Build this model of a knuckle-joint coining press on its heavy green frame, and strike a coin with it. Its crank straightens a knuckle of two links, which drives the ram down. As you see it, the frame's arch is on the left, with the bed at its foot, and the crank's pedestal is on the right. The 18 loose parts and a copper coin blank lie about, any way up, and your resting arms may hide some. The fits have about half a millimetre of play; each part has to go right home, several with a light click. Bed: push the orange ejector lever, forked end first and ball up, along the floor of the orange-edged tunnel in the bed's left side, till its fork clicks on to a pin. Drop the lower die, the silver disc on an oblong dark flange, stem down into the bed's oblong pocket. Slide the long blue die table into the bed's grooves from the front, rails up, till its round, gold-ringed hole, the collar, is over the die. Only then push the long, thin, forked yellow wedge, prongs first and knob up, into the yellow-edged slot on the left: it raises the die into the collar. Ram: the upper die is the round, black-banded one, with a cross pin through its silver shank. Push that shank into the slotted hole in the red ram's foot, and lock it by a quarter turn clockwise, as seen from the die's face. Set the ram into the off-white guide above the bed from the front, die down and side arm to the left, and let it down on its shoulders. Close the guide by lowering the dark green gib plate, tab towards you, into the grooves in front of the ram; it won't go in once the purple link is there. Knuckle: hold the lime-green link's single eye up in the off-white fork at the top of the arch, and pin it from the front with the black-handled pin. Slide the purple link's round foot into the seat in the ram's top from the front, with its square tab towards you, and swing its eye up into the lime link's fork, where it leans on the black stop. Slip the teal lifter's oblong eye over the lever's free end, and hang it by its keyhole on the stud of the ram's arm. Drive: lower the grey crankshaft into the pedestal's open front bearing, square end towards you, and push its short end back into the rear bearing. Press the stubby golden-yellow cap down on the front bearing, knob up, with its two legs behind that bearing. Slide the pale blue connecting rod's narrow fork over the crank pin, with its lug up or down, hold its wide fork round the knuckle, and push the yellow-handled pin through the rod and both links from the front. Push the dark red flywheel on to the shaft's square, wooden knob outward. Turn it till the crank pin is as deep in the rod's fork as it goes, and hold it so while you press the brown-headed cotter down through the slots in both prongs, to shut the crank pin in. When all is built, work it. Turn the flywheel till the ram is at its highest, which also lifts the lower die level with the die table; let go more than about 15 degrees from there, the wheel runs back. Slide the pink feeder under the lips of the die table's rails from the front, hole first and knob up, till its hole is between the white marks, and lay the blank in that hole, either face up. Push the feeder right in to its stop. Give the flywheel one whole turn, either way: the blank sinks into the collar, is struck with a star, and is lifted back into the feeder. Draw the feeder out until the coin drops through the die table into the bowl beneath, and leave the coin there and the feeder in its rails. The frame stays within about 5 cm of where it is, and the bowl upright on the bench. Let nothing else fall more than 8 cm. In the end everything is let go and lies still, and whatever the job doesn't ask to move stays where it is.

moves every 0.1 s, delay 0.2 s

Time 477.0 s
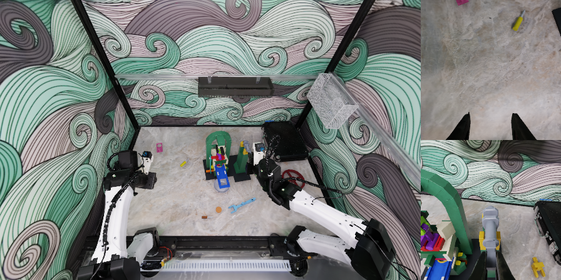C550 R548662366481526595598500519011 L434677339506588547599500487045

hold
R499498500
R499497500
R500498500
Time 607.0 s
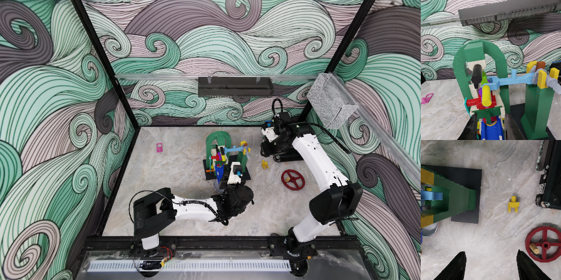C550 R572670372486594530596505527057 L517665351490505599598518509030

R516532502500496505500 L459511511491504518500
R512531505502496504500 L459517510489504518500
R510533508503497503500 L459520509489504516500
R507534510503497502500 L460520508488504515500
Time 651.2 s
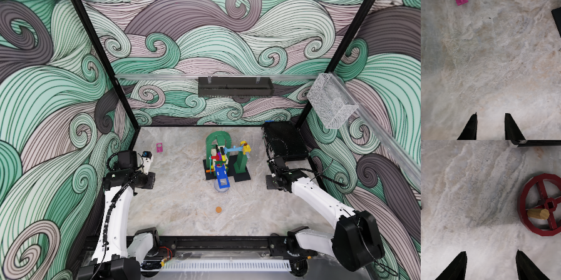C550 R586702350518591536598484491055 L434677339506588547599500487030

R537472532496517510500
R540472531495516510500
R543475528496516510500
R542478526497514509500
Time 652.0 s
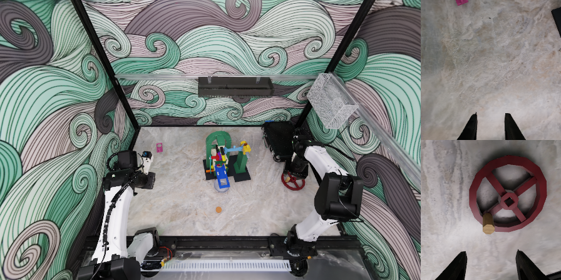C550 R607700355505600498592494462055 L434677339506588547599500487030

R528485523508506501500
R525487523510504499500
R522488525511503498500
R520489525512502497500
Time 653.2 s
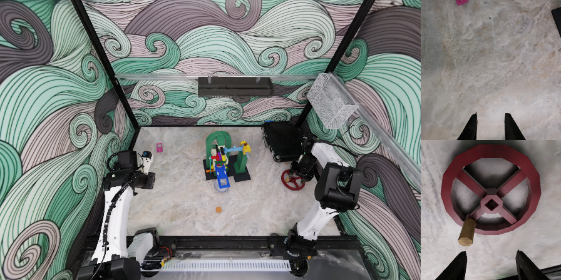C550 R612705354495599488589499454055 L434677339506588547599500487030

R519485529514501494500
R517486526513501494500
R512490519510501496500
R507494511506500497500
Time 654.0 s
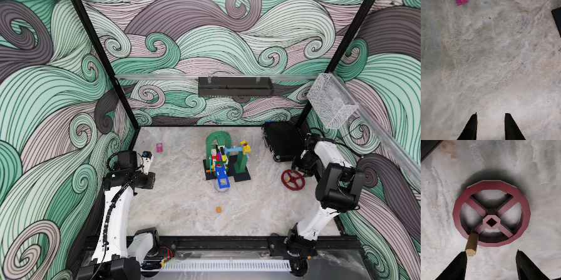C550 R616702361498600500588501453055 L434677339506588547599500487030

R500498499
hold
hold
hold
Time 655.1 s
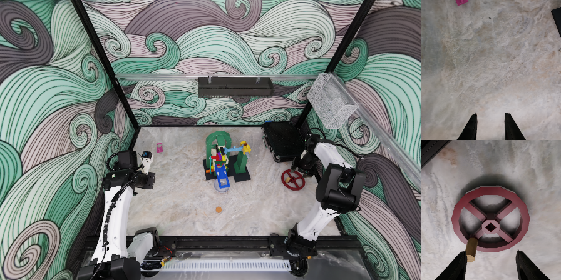C550 R617704362500600503588501453055 L434677339506588547599500487030

R499530499
R498528499
R498526498497500501500
R498524497497500501500
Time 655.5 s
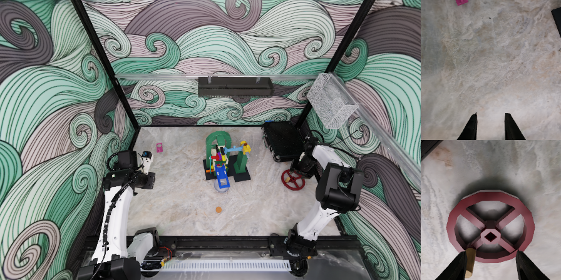C550 R617709362501600504588501453055 L434677339506588547599500487031

R498523496497500501500
R498523496496500501500
R498523496496500501500
R497522495496500502500
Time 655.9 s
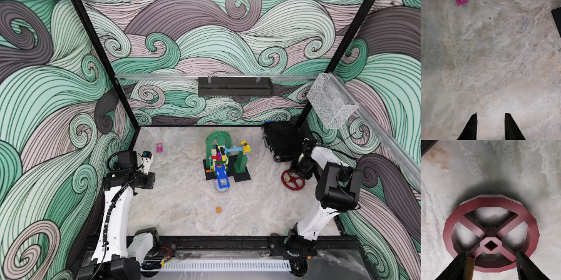C550 R617712363501600505588501453055 L434677339506588547599500487031

R497521494495500502500
R497519494495500502500
R496517494495500502500
R496516494496500502500
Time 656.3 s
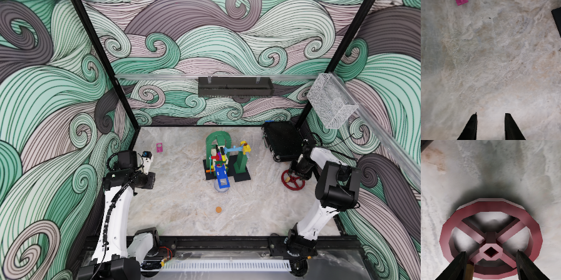C550 R618714363501600505588501453055 L434677339506588547599500487031

R496515494496500502500
R496515494496500502500
R497513494496500501500
R498508496
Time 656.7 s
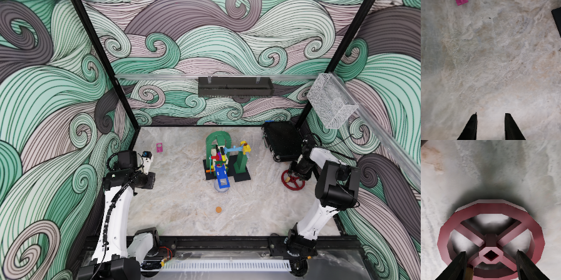C550 R617716363501600503588501453055 L434677339506588547599500487031

R499503498
hold
hold
hold
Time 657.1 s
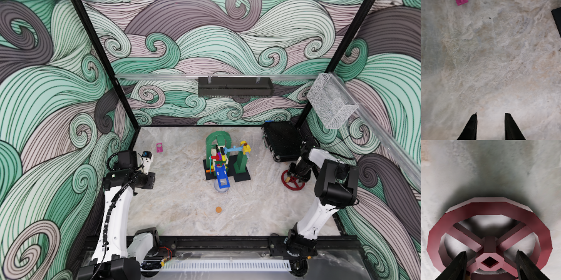C550 R617718362500600501588501453055 L434677339506588547599500487031

R499500500500500500460
R499500500500500500460
R499499500500500500463
R499499500500500500470
R499499500500500500470
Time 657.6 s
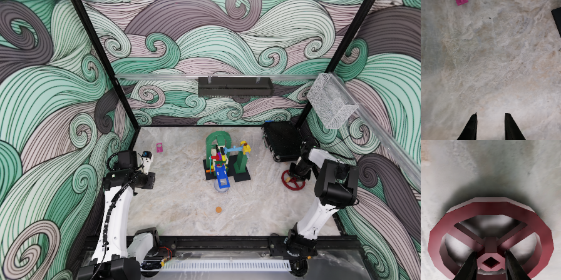C550 R617718362500600501588501453031 L434677339506588547599500487031

R499499500500500500470
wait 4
R500500500500500500525
R500500501500500500525
R500500501500500500523
hold
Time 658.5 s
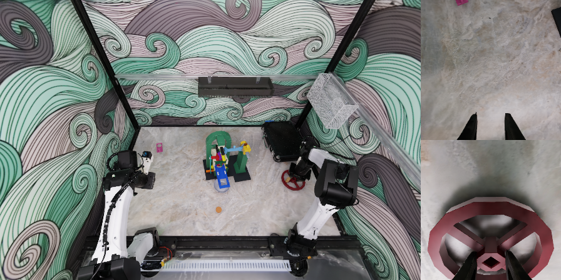C550 R617718362500600501588500453054 L434677339506588547599500487031

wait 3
R501493500
R501486499
R500480499
R501474500
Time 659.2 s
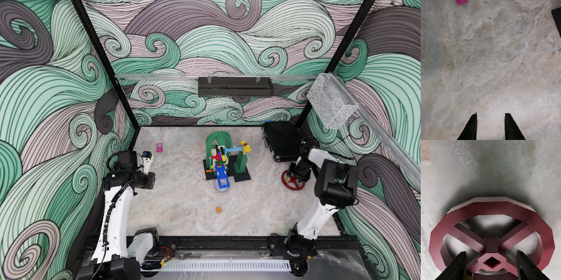C550 R617718362500600501589500454055 L434677339506588547599500487031

R502470499
R502467499502501500500
R502466498
R502467497
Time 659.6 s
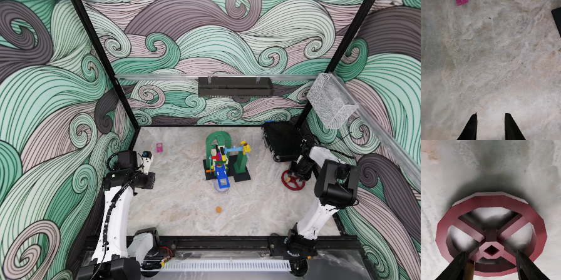C550 R617713362500600500589500454055 L434677339506588547599500487031

R501468496
R501468496
R501475497
R501481497
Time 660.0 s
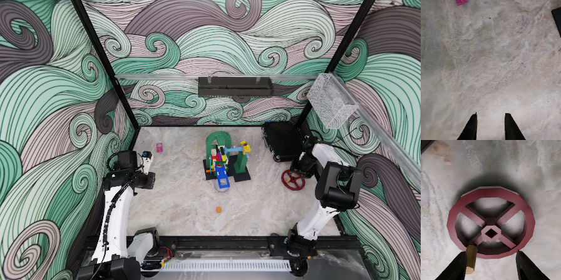C550 R617706362500600500589500454055 L434677339506588547599500487031

R500487497
R501488498
R502488500
R502488500
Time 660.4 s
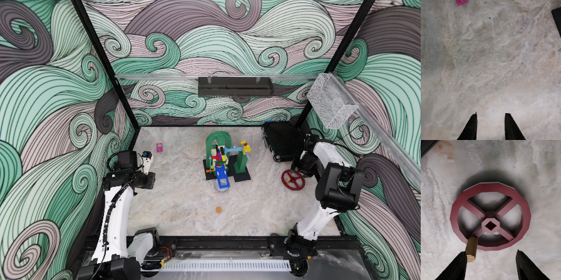C550 R617704361499600499589500454055 L434677339506588547599500487031

R501489501
R500493501
R500497501
hold
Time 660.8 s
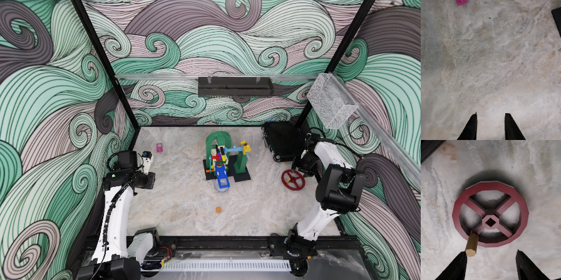C550 R617701361500600501589500454055 L434677339506588547599500487031

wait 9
R501508501
R501515502499498500500
R501521503
R500527502499497501500
R499531499498497501500
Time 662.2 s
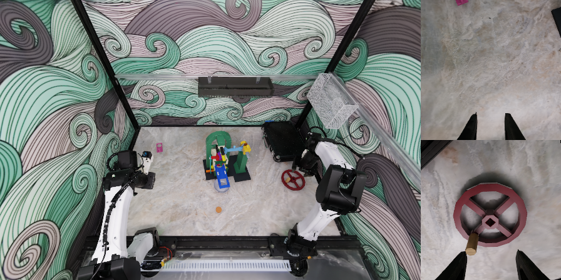C550 R617701362501600503588501453055 L434677339506588547599500487031

R499531498498497501500
R499529500
R499527500
R499524499
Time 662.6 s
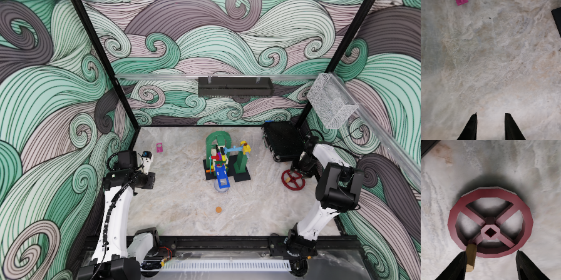C550 R617708362500600501589501454055 L434677339506588547599500487031

R499521498
R499520498
R499519498
R498519497
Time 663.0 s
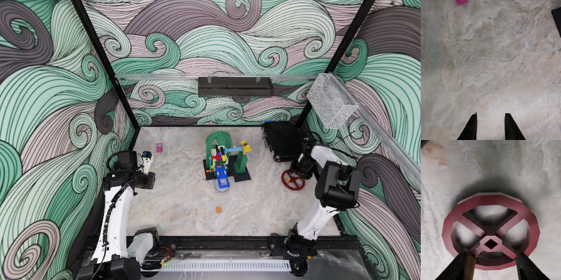C550 R617712363500600502589501454055 L434677339506588547599500487031

R498519496
R498517495
R498516495498498501500
R498514495498498501500
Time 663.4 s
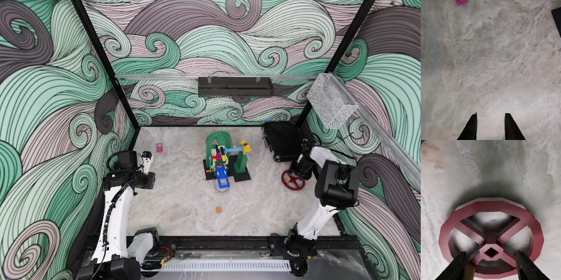C550 R618714363500600503589501454055 L434677339506588547599500487031

R498513495498498501500
R497512494498498501500
R497512494497498501500
R497511494497498501500
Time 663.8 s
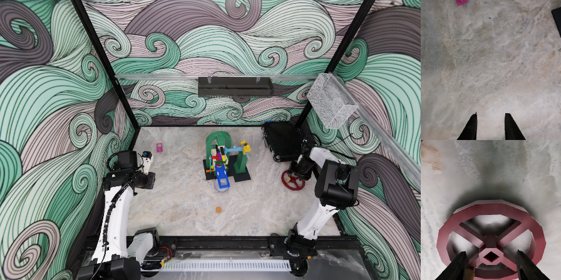C550 R618715363501600503589501454055 L434677339506588547599500487031

R497511494497498501500
R497509495498498501500
R498506496
R499502500
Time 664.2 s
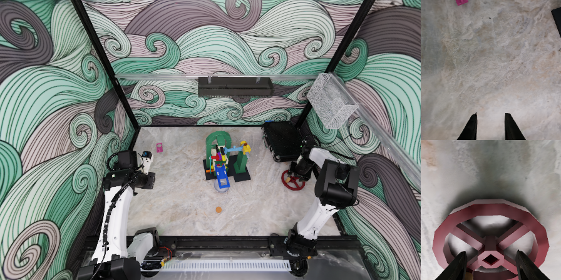C550 R617717362500600501589501455055 L434677339506588547599500487031

hold
hold
hold
R500500500500500500460
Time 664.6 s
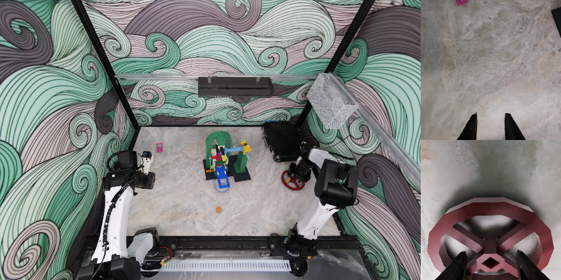C550 R617718362500600501590501455055 L434677339506588547599500487031

R500500500499500500460
R500500500499500500463
R499501497499500500470
R499501497499500500470
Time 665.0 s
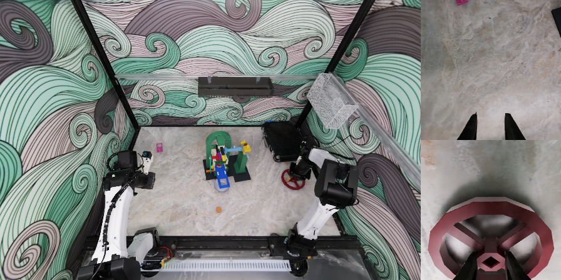C550 R617718363500600503590501456031 L434677339506588547599500487031

R499501497499500500470
R499501497
R500501497
R500501497
R500501497
R499501497
R499501498
R499501498
R499501498
R499501498
R499500498
R500501497
R500501498
R499501498
R499501498499500501526
R499501498499500501526
R499500498499500500523
R501497504
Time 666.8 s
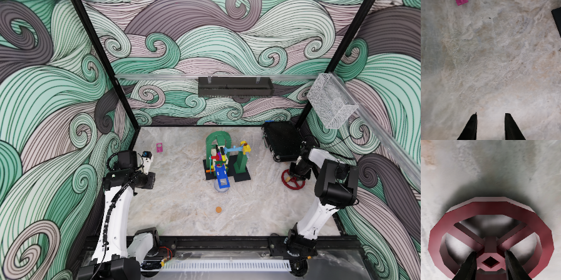C550 R617719361500600501590501456055 L434677339506588547599500487031

R502496507
R503496507
R502489507
R500482507
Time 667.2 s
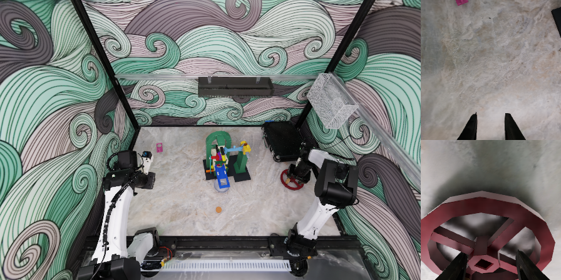C550 R617719360499600499590501456055 L434677339506588547599500487031

R500476506
R501473504
R501470504503501499500
R501468504503502499500
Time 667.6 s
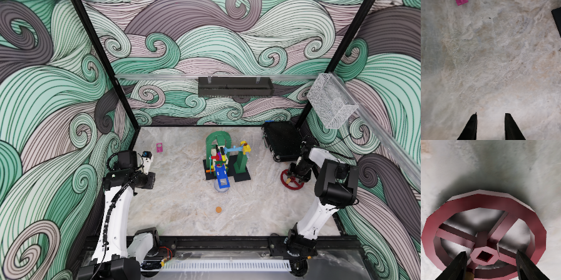C550 R617716361499600498590500456055 L434677339506588547599500487031

R501466505504502499500
R501465504504502499500
R501466503504502498500
R501466502504503498500
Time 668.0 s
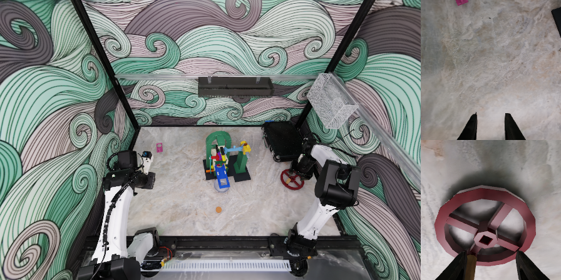C550 R617710361499600498589500455055 L434677339506588547599500487031

R501473502504503498500
R500479503504502499500
R500485503504502499500
R501487504504501499500
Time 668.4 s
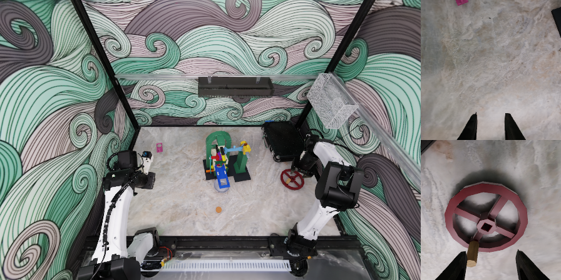C550 R617704361499600498589500454055 L434677339506588547599500487031

R501487505505501498500
R502487506505501498500
R502488506505501498500
R501492505504501499500
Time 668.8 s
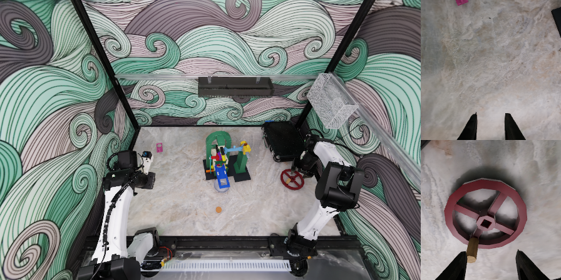C550 R617703361499600498589500454055 L434677339506588547599500487031

R500497503
hold
hold
hold
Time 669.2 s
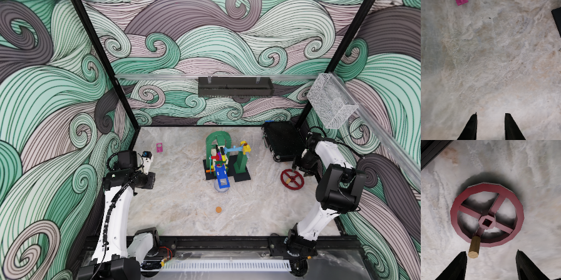C550 R617701362500600501588501453055 L434677339506588547599500487031

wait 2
R495492500499498496483
R491483499498495491483
R486483498498492485491
R485486494497491480500
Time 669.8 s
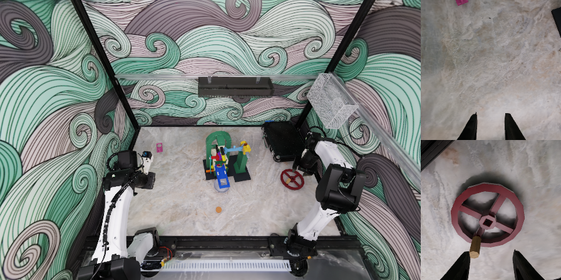C550 R616700363502600501589499455039 L434677339506588547599500487031

R489493490498492476500
R494499487498493474500
R511498485501497473500
R526492487506501473500
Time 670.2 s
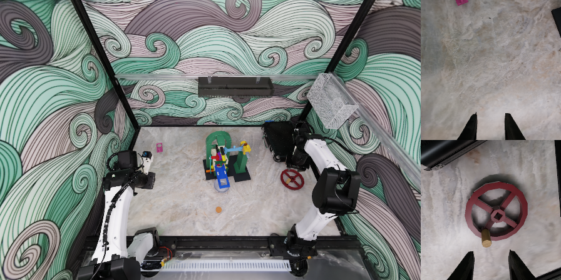C550 R608696362520598503592482466039 L434677339506588547599500487031

R536499481504504482500
R537508476500504491500
R531513479497503497500
R527517486494502506500
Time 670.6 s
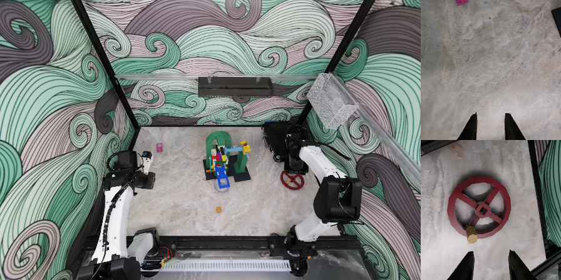C550 R613695356536593506588469465039 L434677339506588547599500487031

R521516495494501513500
R520517502496502520500
R520519506497502523500
R515520506499501522500
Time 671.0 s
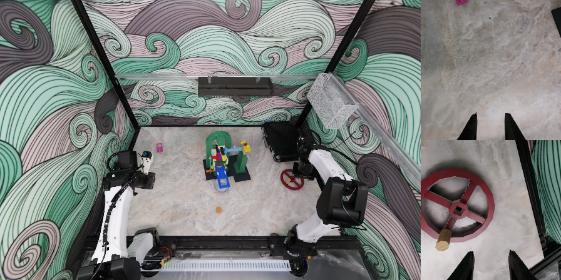C550 R622699353528596501588475459039 L434677339506588547599500487031

R510519504500499520500
R505517503500498517500
R502516503500498512500
R501516503500498509500
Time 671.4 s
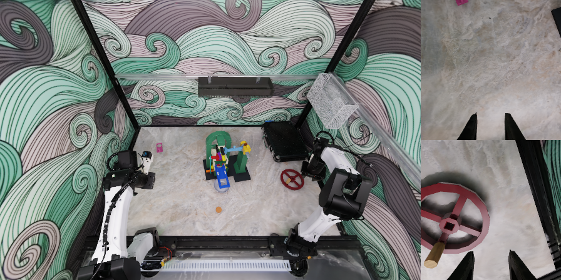C550 R629703355510600501589492455039 L434677339506588547599500487031

R500516501499498507500
R501516500499498505500
R502517500499498504500
R502518500499499504500
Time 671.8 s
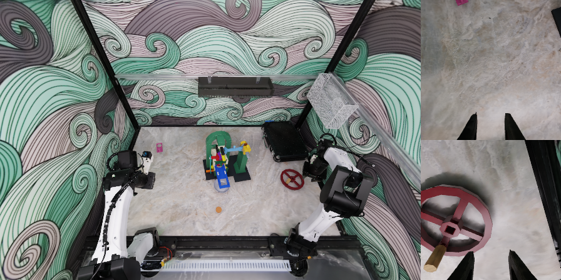C550 R629705356503600501589498455039 L434677339506588547599500487031

R502517498499499504500
R501516496498499504500
R500514494497498503500
R499513494497498503500
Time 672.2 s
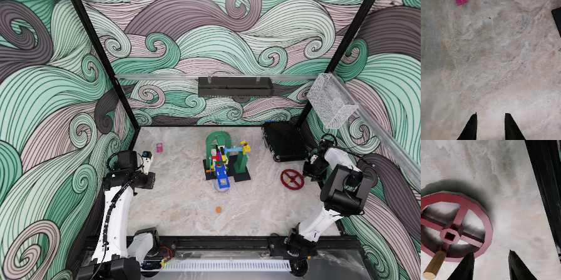C550 R630707357502600504589500454039 L434677339506588547599500487031

R498513494496498503500
R498513494496498503500
R499512494497499503500
R499507495
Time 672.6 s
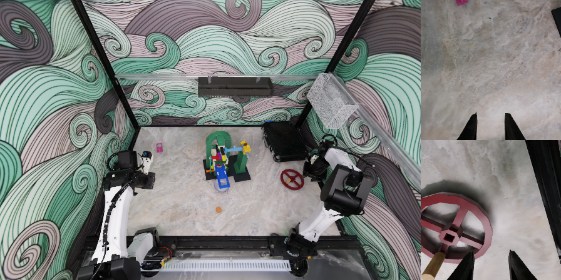C550 R630708357501600503589500455039 L434677339506588547599500487031

R500502498
hold
hold
hold
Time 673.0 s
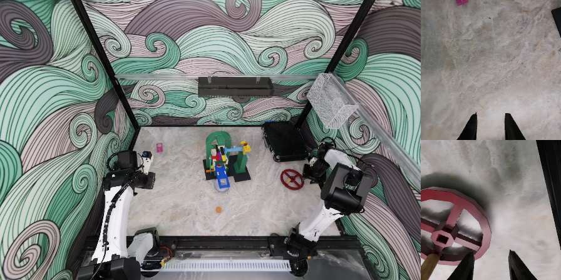C550 R630710356499600501590501456039 L434677339506588547599500487031

hold
R499504505500493499500
R498510510500486499500
R499509509500487499500
R500510511500485499500
R499508512501484499500
